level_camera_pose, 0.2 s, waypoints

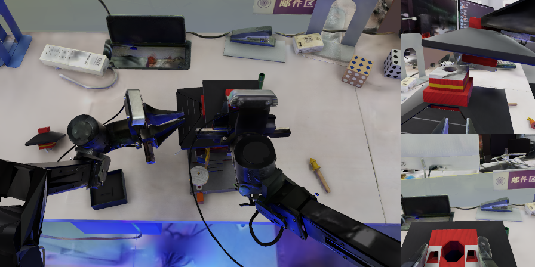R 61 590 395, -10 14 98, 99 13 8, 39. L -55 665 405, 96 -12 24, 24 1 -97, 18. Camera 862, -1 88 48, 100 1 0
R515648349490514598599513508039 L486666351596488524524501403018

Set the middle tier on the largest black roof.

R515648349490515598599512508027 L486666351596488524524501403017
